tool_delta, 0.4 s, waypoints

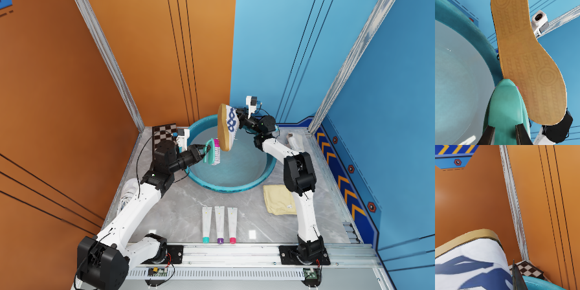R 53 543 659, -88 -35 31, 25 20 95, 14. L -43 568 452, 77 17 62, 44 -84 -31, 18. Camera 882, 0 77 64, 100 0 0

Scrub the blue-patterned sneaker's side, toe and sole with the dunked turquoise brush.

R500500501500500501486 L506498490499500500482
